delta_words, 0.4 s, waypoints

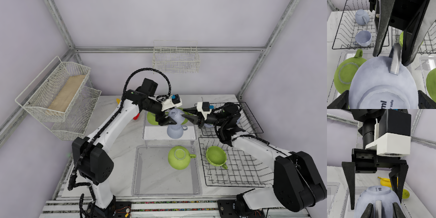R 103 504 401, -97 -3 23, 23 -25 94, 25. L 54 537 412, 79 62 7, 4 7 -100, 81. Camera 796, 1 76 64, 100 -1 0

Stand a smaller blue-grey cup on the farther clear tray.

R right 22 down 3 near 6 tipaway 0 open 1 L right 1 up 12 away 1 tipaway 2 tipright 1 close 40
